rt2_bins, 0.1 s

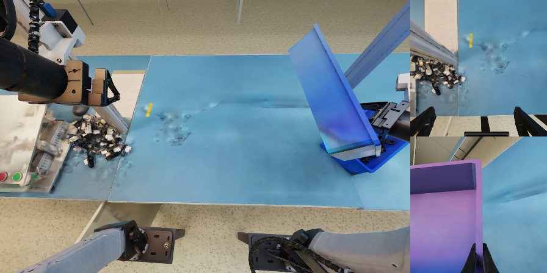R 332 -338 224, 71 61 -35, 17 -64 -75, 7. L 276 251 320, 48 0 -88, -1 -100 -1, 93. Camera 55 3 566, 48 5 -88, 5 -100 -3

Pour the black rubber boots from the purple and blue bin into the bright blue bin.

0 134 138 121 109 122 144 255 128 128 128 128 128 128 0
